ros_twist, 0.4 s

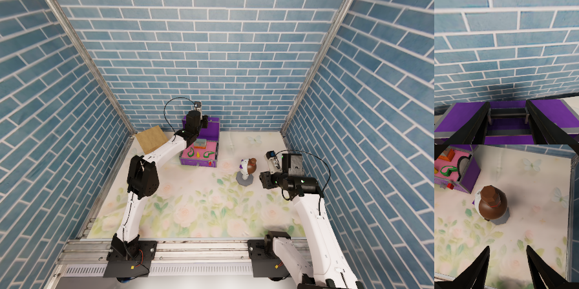R 259 -296 196, 56 12 -82, 21 -98 0, 59. L 627 26 250, 97 -10 -22, -11 -99 0, 56. Camera -54 -58 801, 64 -1 -77, -1 -100 1

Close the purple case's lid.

right_twist: {linear: {x: 0.000, y: 0.000, z: 0.000}, angular: {x: 0.00, y: 0.00, z: 0.00}}
right_gripper: {position: 0.060}
left_twist: {linear: {x: -0.121, y: 0.018, z: 0.004}, angular: {x: 0.00, y: 0.01, z: -0.01}}
left_gripper: {position: 0.051}
